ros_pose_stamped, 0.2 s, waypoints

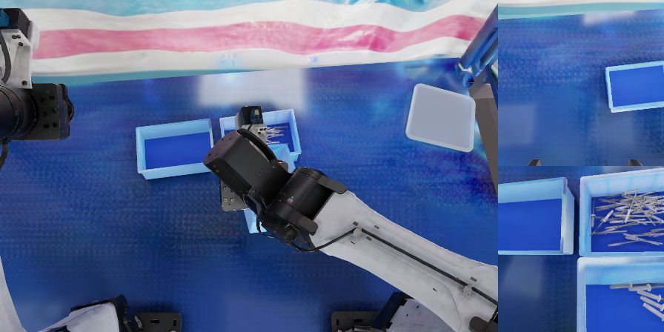R 245 23 147, 49 27 -83, 15 -96 -22, 3. L 281 275 311, 47 1 -88, 0 -100 -1, 51. Camera 1 1 851, 35 1 -94, 0 -100 -1
right_pose: {position: {x: 0.2449, y: 0.0226, z: 0.1471}, orientation: {x: -0.956, y: -0.044, z: -0.260, w: 0.129}}
right_gripper: {position: 0.0029}
left_pose: {position: {x: 0.2810, y: 0.2755, z: 0.3109}, orientation: {x: -0.970, y: 0.000, z: -0.242, w: 0.004}}
left_gripper: {position: 0.0514}

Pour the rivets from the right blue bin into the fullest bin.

right_pose: {position: {x: 0.2480, y: 0.0238, z: 0.1516}, orientation: {x: -0.958, y: -0.031, z: -0.249, w: 0.138}}
right_gripper: {position: 0.0000}
left_pose: {position: {x: 0.2809, y: 0.2754, z: 0.3108}, orientation: {x: -0.970, y: 0.000, z: -0.242, w: 0.004}}
left_gripper: {position: 0.0522}
